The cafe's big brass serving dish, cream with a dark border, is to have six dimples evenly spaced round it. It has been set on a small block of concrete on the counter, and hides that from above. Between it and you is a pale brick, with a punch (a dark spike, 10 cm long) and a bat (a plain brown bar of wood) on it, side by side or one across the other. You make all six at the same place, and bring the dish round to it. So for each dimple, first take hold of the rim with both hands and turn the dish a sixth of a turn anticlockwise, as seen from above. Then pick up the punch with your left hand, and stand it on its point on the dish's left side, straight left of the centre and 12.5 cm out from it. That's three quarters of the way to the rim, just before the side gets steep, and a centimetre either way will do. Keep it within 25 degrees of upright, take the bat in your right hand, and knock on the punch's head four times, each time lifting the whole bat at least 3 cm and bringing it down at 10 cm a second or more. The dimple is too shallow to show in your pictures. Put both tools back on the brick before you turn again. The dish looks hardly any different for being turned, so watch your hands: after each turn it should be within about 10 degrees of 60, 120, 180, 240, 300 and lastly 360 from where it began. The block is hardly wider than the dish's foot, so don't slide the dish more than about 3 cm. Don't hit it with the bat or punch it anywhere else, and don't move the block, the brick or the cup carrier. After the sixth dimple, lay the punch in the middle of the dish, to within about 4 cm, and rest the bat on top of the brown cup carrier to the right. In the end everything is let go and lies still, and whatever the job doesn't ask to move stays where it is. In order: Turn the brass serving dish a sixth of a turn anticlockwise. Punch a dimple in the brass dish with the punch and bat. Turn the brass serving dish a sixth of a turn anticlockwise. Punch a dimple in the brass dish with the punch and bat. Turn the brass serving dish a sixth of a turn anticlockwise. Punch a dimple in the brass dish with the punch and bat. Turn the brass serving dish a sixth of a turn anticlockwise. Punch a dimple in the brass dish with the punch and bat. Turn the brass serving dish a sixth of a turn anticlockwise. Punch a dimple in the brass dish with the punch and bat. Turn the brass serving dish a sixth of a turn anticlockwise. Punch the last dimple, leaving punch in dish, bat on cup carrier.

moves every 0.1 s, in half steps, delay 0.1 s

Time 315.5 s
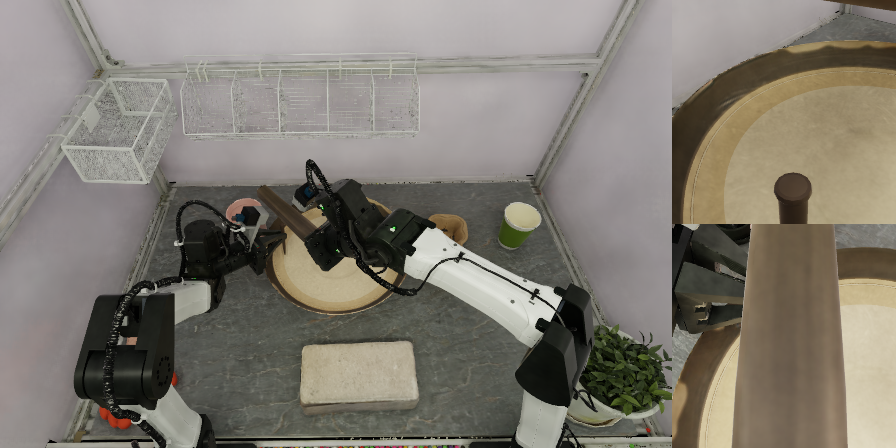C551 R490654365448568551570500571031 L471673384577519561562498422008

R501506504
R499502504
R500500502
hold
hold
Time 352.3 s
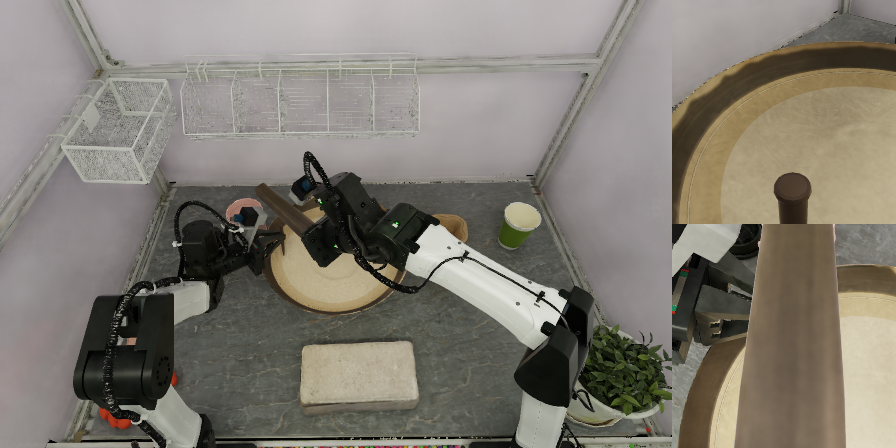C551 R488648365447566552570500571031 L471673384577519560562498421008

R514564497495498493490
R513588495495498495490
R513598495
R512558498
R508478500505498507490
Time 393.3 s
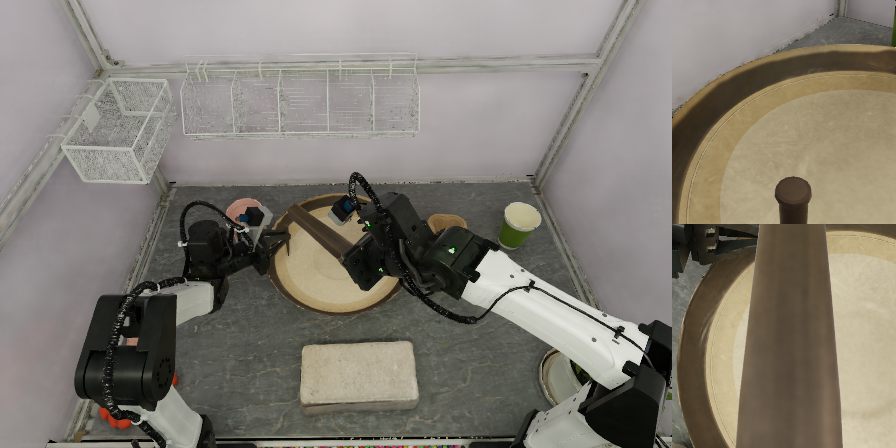C551 R504649354449568552570500571031 L474672384578518560561498421009

R453502548
R455498548
R456498547
R461500549
R478516533
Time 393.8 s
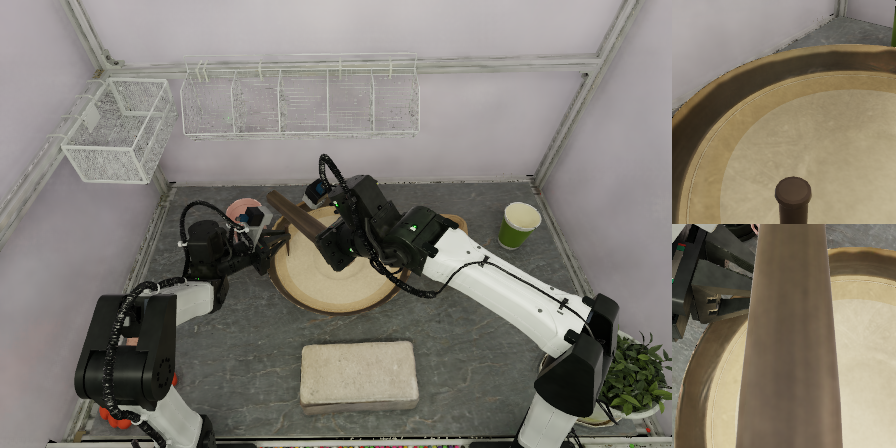C551 R493648363447568552570500571031 L474672384578518560561498421009

R494530520
R506558509
R506584509
R506596509
R504556509503502505490
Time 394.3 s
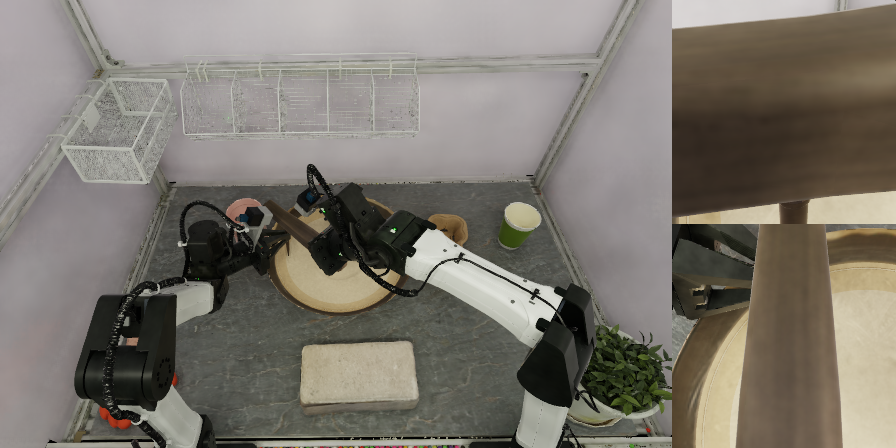C551 R491662364451572549570499572031 L474673384578519560561498421009

R502482512506502509490
R507444507 L500496500
R509414504 L500496500
R507396507
R509450506
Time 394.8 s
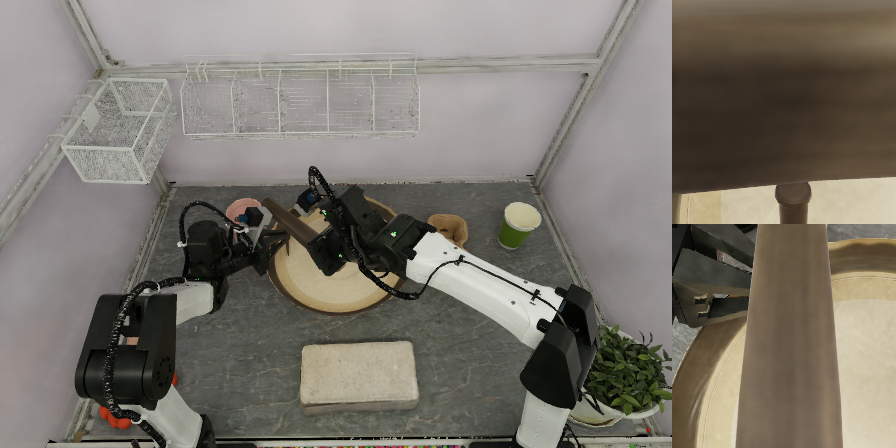C551 R490650365446566552570500572031 L473672384578518560561498421009

R513520504495502493490
R516594501489502486490
R515618501489502488490
R509608506497502495490
R502558512505502503490
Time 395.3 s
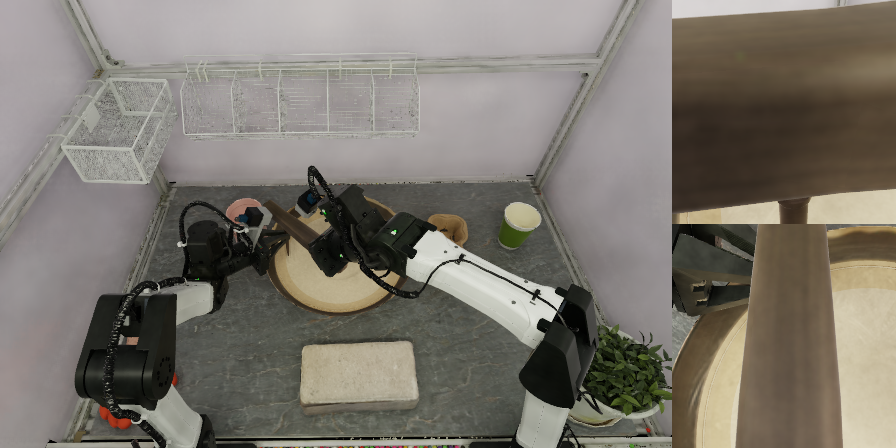C551 R492660364450572549570500572031 L473672384578518560561498421009

R501484514508502509490
R508446509
R511442506
R509420506
R511422506
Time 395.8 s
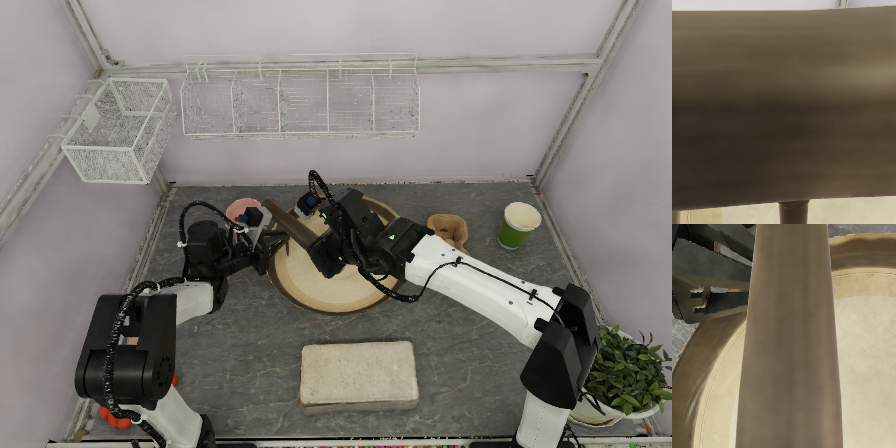C551 R490655365447567551570500572031 L473673384578518560561498421009

R515446503497502495490
R513496505495502495490
R515554503492502489490
R515600501489502488490
R511608504495502493490
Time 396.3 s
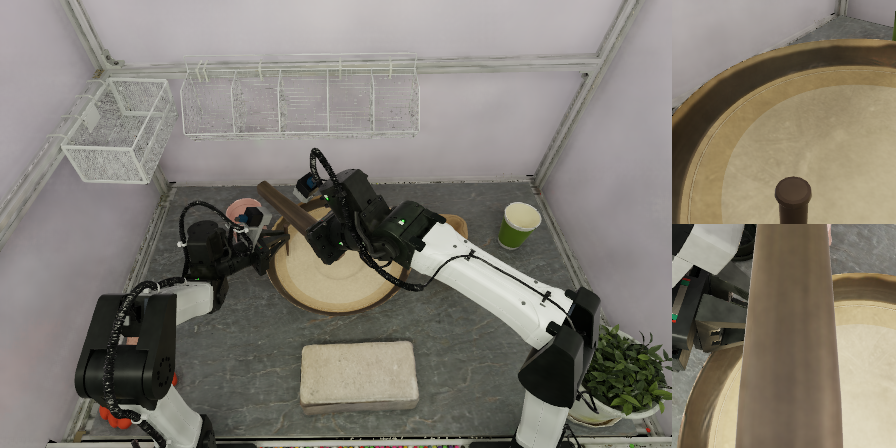C551 R491653364448569550569500572031 L473673384578518560561498421009

R506594509
R501548514505502507490
R502480512508502509490 L502496500
R506444509 L502496500
R509438506 L502496500
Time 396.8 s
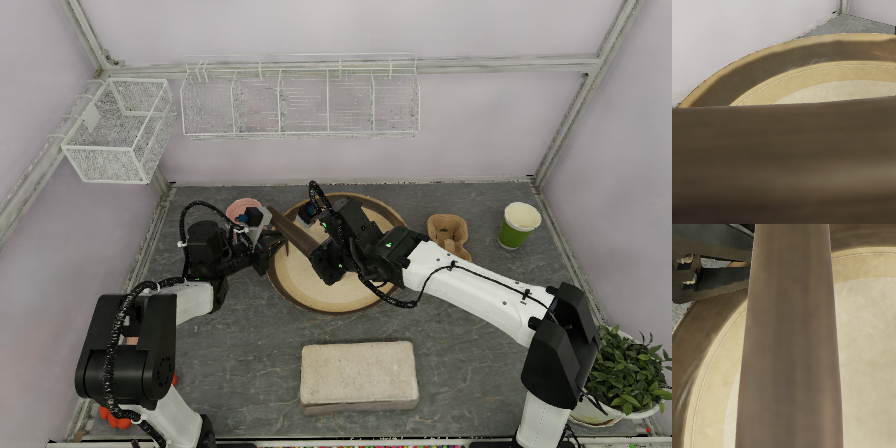C551 R491664364449570550569500572031 L473673384578519560562498421009

R508416509 L502496500
R511418506
R515442503497502496490
R513498504495502493490
R513560504492502489490
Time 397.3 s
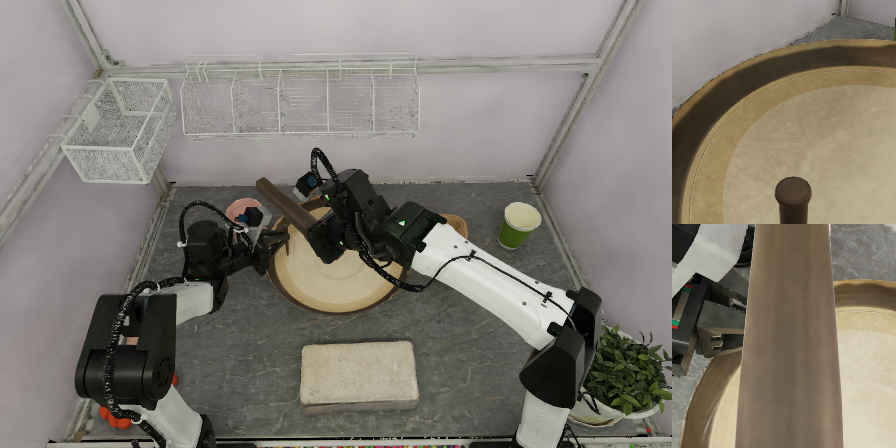C551 R490644365444564553570500572031 L473673384578518560562498421009

R515604503489502488490
R511616506492502491490
R506596509
R499548515505502507490
R499494516508502509490 L502498500
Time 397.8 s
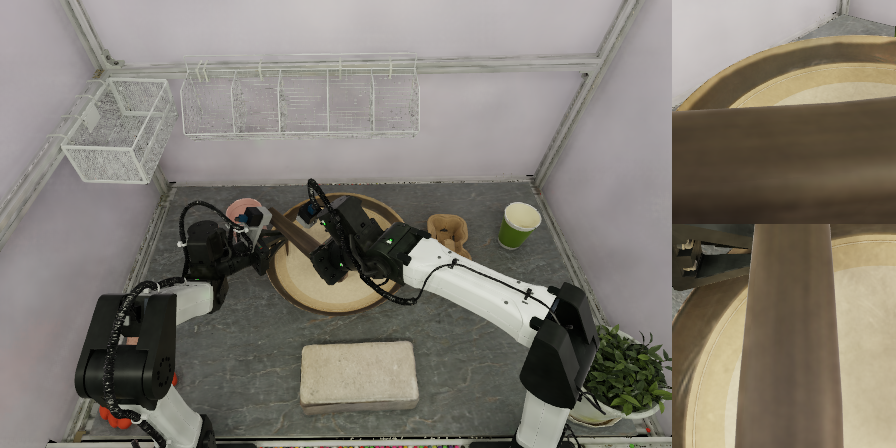C551 R491665364449570549569500572031 L473673384577519560562498421009

R508472509 L502496500
R509458506 L502496500
R509458506 L502496500
R510456508
R511466506
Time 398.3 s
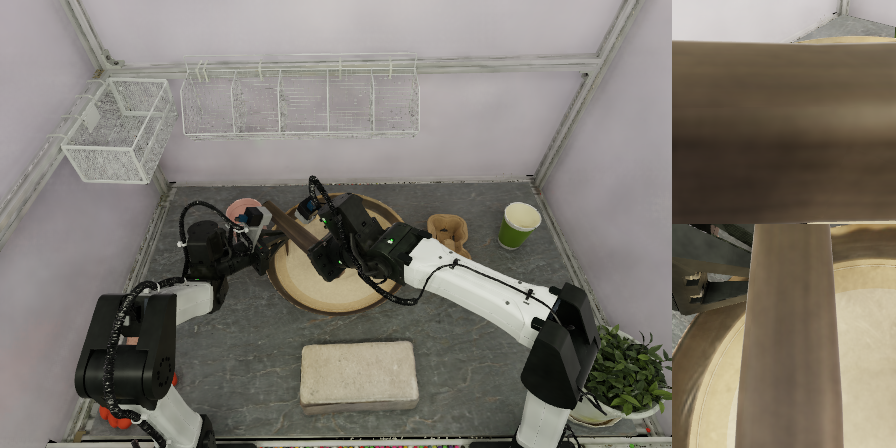C551 R490661365448569550569500572031 L473673384577519560562498421009

R513470504
R511472506
R511476506
R511480506
R509482506
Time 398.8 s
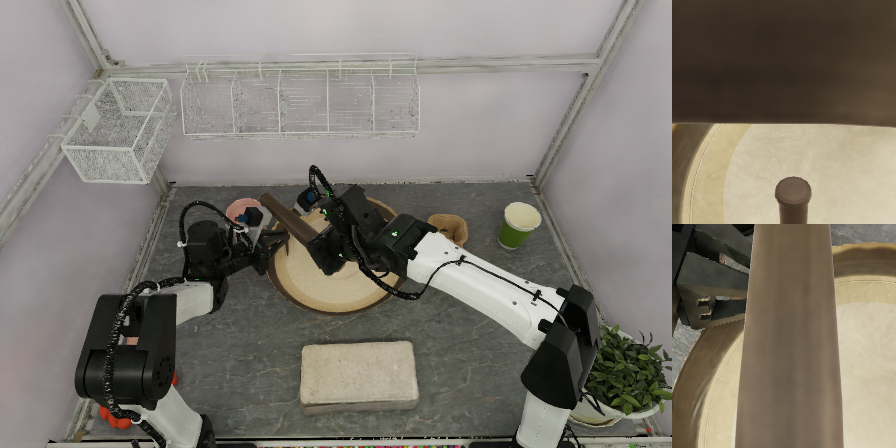C551 R490655364447568551569500572031 L473673384578519560562498421009

R509488506
R507496507
R507504507
R508506509
R508504509
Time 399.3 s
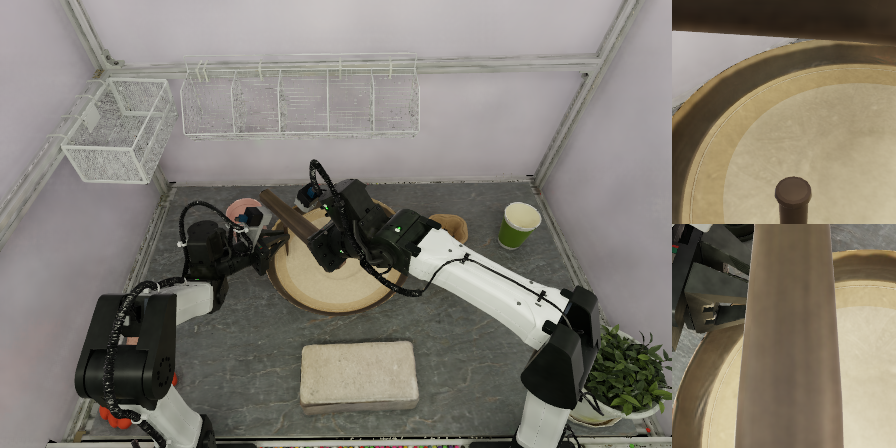C551 R491653364447568551569500572031 L473673384578519560562498421009

R506504509
R504504509
R504504507
R503504504
hold
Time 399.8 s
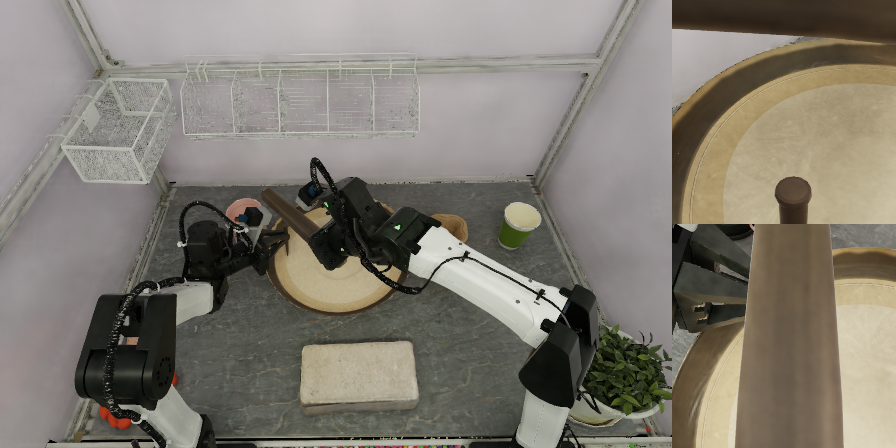C551 R492654365448569551570500571031 L473673384578519560562498421009

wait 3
R526500497
R554500495
R578500493500506500490 L510482500495498505492
R592486492503510504490 L516466499488496511492
R587470495505516507490 L532470498476492521492
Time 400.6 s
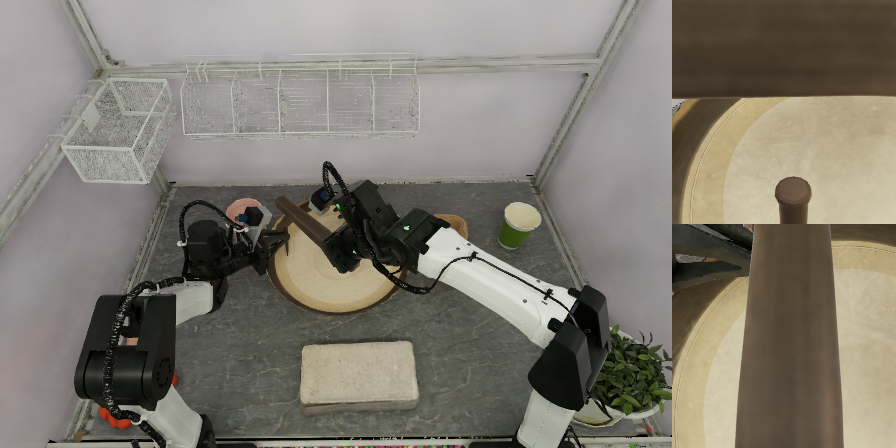C551 R502658366453573550572500569031 L473672384576522561563497422009

R584472500505520507490 L544480497471490528492
R581484508505524507490 L556484497470490533492
R583498516503528504490 L555486497470490535492
R584506522501530504490 L549488500471488536492
R583504528503532504490 L547488501473486536492
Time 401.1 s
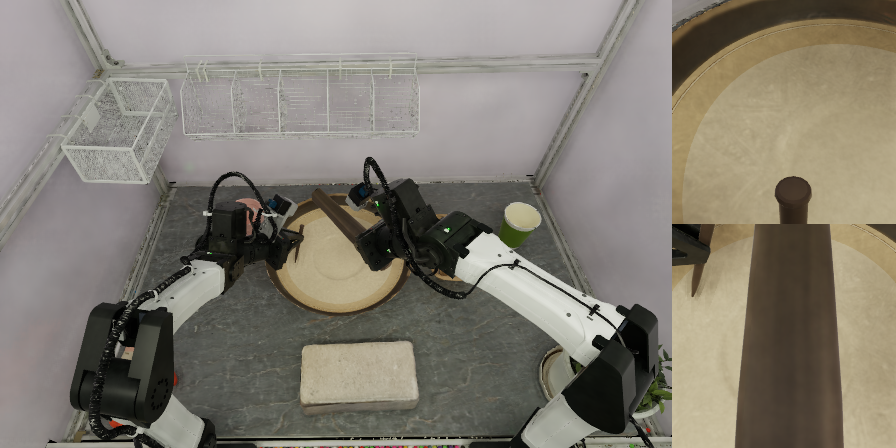C551 R517657367459573555580500560031 L482675383565552555568491428009

R584504530503534505490 L548494505472486534492
R582502531505534505490 L548502505470486535492
R580502533505534505490 L548502505468484533492
R580502533505534505490 L548498507470482533492
R580502533505534505490 L548496505469482531492
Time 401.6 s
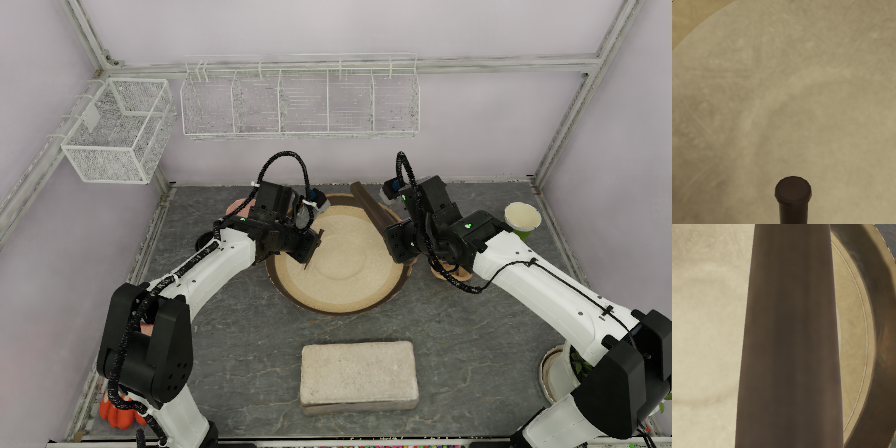C551 R531661373470574560589500546031 L491679382547576544574493433009

R582504533505534505490 L547498503469482531492
R582504531507532503490 L545506499469482531492
R582504531507532503490 L542510496467482531492
R580504531507532503490 L531520492467480531492
R580504531507534503490 L522526489467480531492
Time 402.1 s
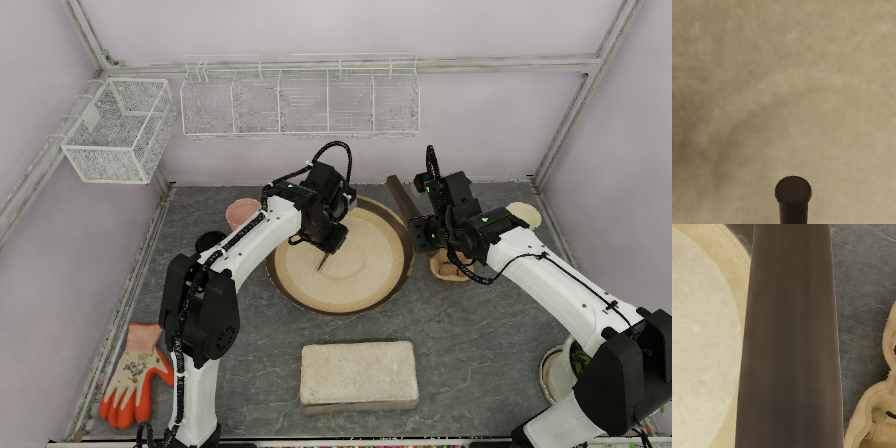C551 R547664380481575563596500528031 L500683384524593527580497440009

R580506533505534503490 L509526486474484522492
R580514533504534501490 L503522485482488514492
R578526531502534500490 L501506485493492505492
R576540532502534500490 L506496489496494503492
R567560529498534498490 L506496489
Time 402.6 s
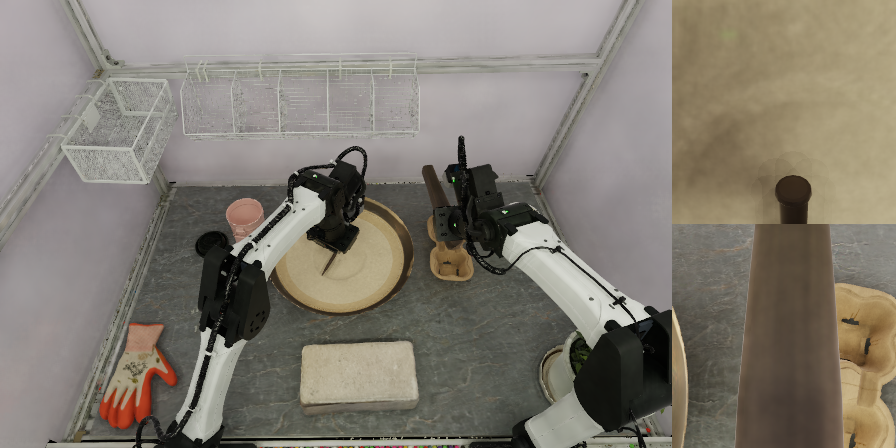C551 R562665386493574567599500510031 L501689384512598517584499445009

R562574526498534498490 L508496488
R547582521500528498490 L508496488
R538586515502520500490 L508496488
R525586511504514501490 L508496488
R516584511506512501490 L508496488
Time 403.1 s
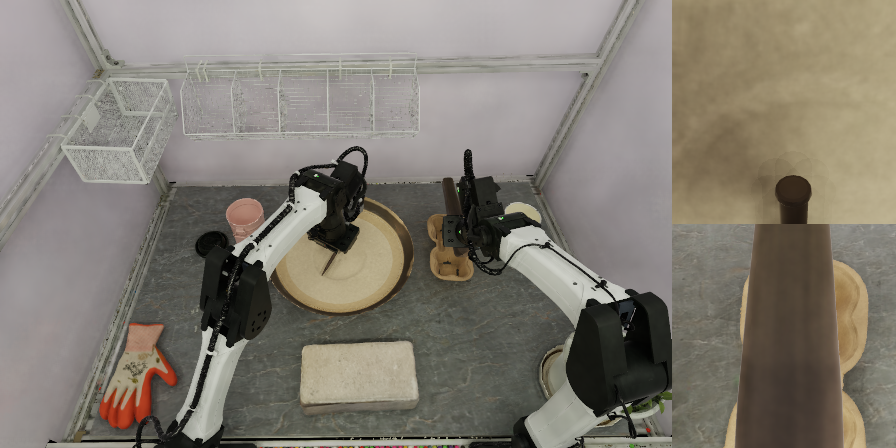C551 R571681389503577564600499496031 L501689384510598517584501446009

R509580513508510500490 L506498491
R506572511508508500490 L505498497
R508554511508508500490 L511496512507500493492
R508542509510508500490 L512494518509500492492
R508536509510508500490 L512494520509500492492
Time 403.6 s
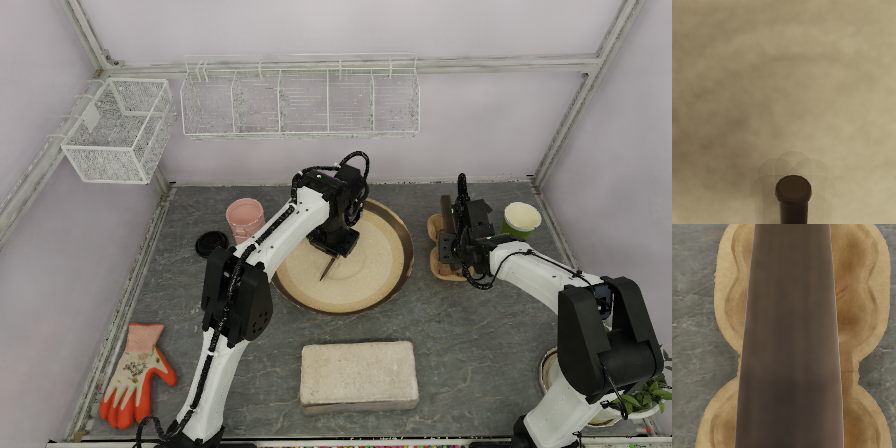C551 R572694389504577563600499495031 L500689380507599512585501447009

R509536504508508500490 L509496516507500495492
R509536502504508499490 L504496511505500495492
R510532500504506499490 L502498508
R510528498504506499490
R509528496504506499490
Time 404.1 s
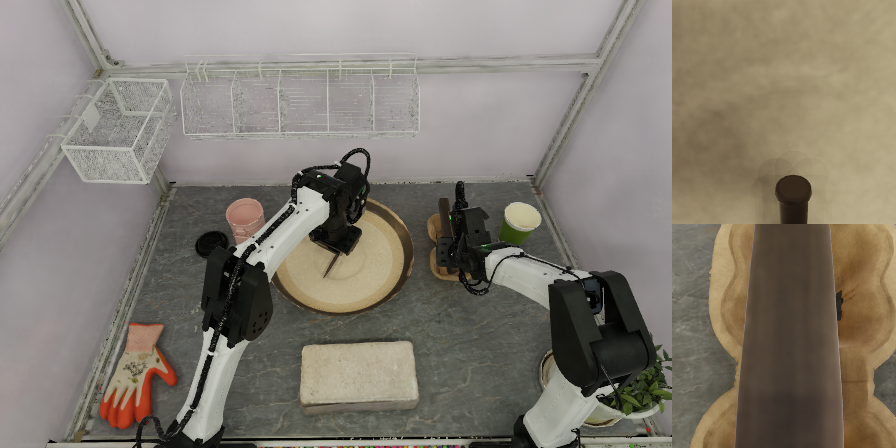C551 R571699390503575566600500495031 L502689382510598515585500447009

R509530496502506500490
R509530496502506500490
R511526494500506500490
R511520494500506500490
R511516494500506500490
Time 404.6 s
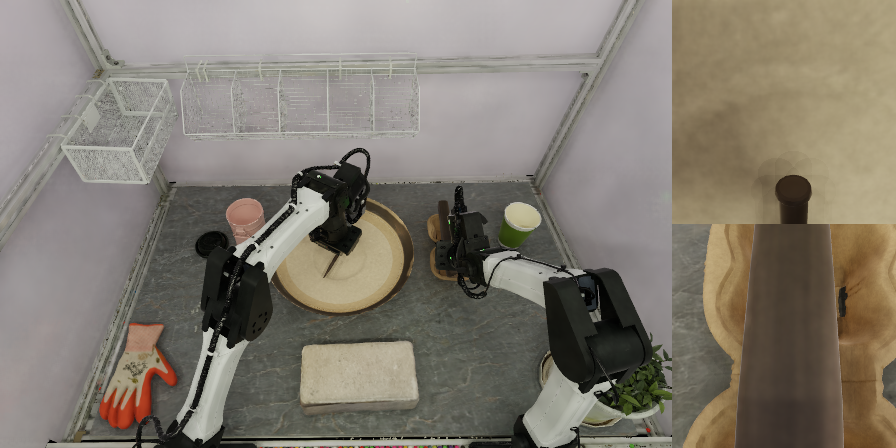C551 R571701391504575566600500495031 L502689382510598515585500447009

R509514494500506500490
R509514492500506498490
R509514492500506498490
R507514495500506498490
R507510495
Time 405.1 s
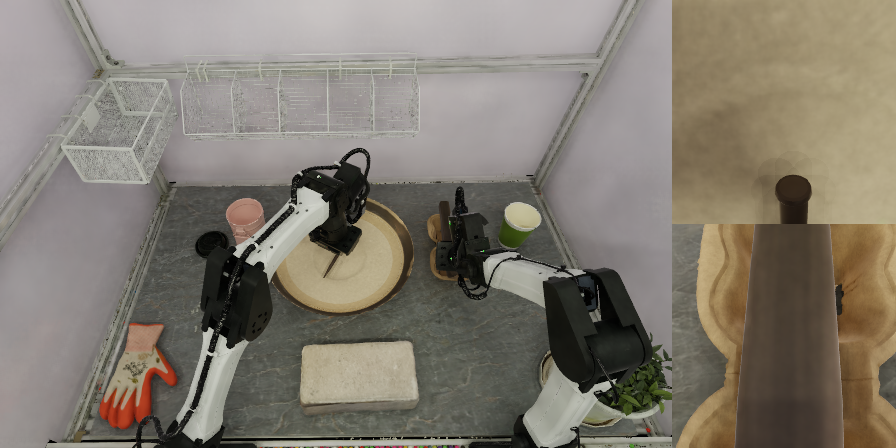C551 R572703390504575566600500494031 L502689382510598515585500447009

R504504499
hold
hold
hold
hold
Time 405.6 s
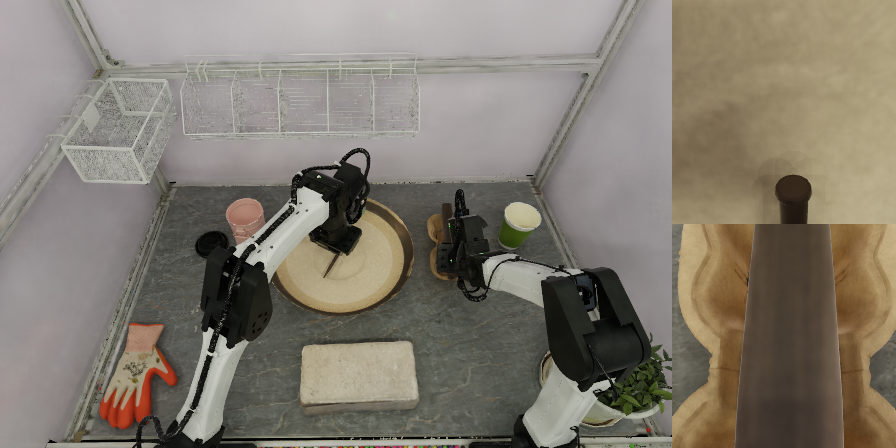C551 R573703390506575566600499492031 L502689382510598515585500447009

hold
R500500500500500500525 L500498498500500500520
R500500500500500500525 L500498498500500500520
R500500500500500500523 L500498498500500502516
R499506494 L500492502
R500508492 L501490504
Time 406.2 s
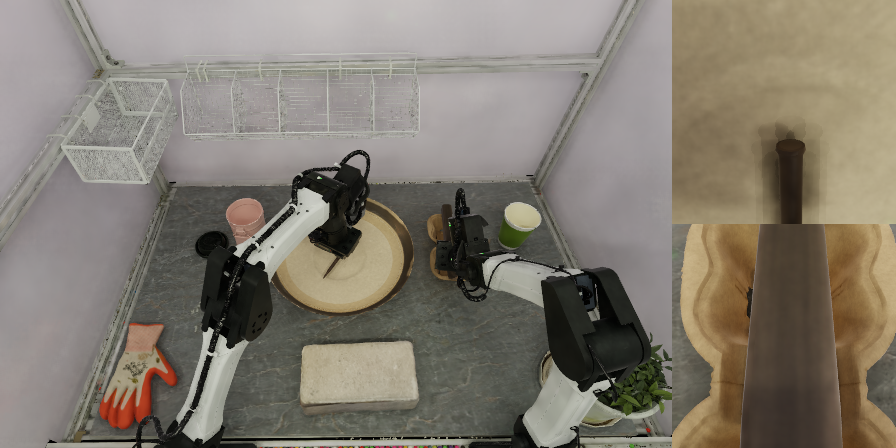C551 R573702391506573568600499491055 L502690382510598514584499447027

R500508492 L501490504
R500484480 L496466499507500496500
R498458468 L492444491511500494500
R498434458 L489424486515500491500
R494414452 L489410484520500490500
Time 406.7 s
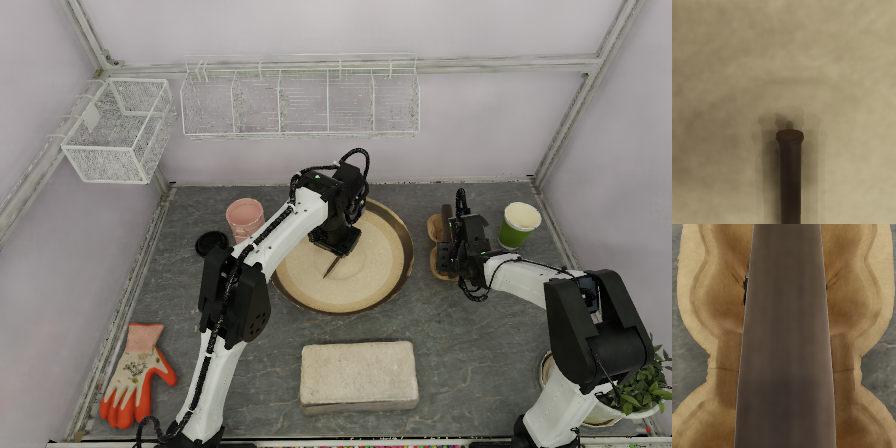C551 R574699388507575566600499491055 L501685380512598517584499446027

R490414449 L489410486520500488500
R489422447 L489418486520500490500
R493428446 L491426487518500490500
R495430444 L491428487518500490500
R497450456 L495450493513500491500
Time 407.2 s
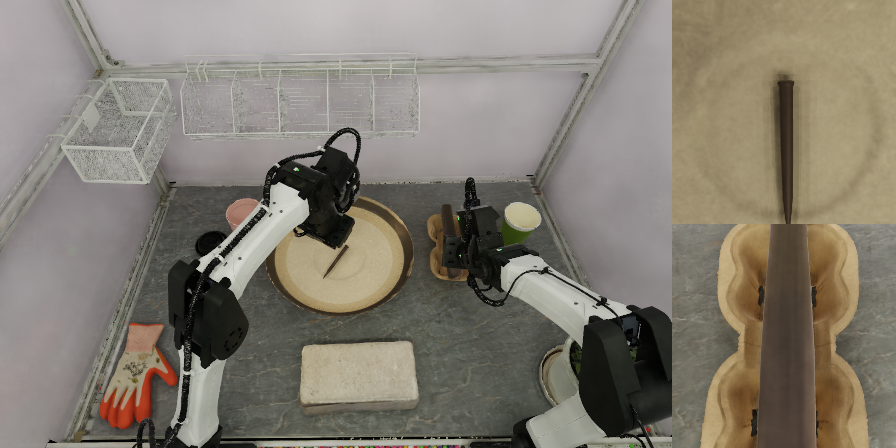C551 R572683380506573568600500491055 L499668377519594528584499446027

R496472470 L498472498509500494500
R498492482 L500492502
R498498488 L501504504
R496494493 L501502506
R495492495 L501500506
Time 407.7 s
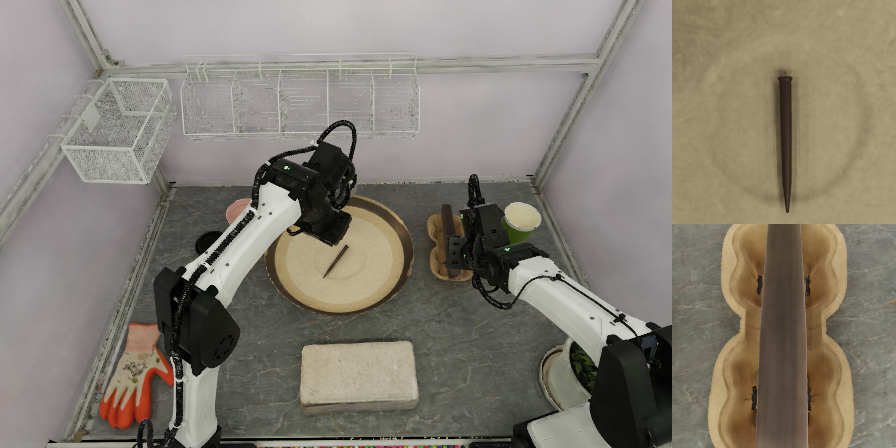C551 R572681377507575566600499491055 L499665376520593530584499446027

R495492497 L503496505
R498492498 L501494504
R500494498 L500492502
R500494500 L500494500
R500494500
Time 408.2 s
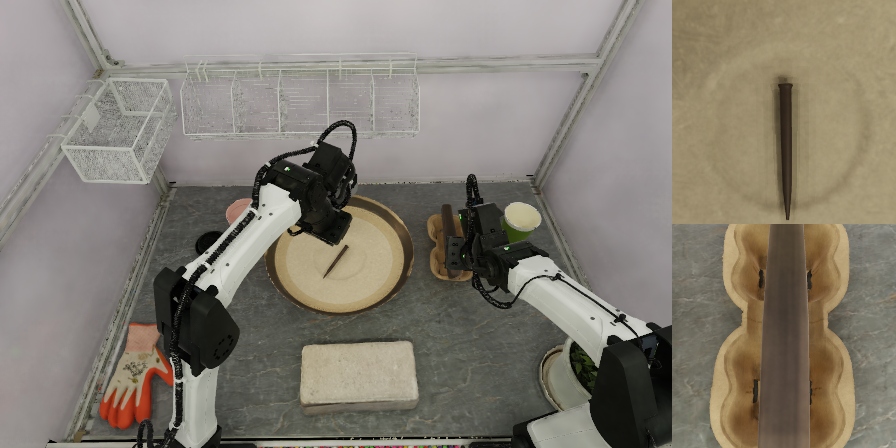C551 R572680377507575565600499491055 L499665377521593531584499446027

R500494502
hold
hold
hold
hold
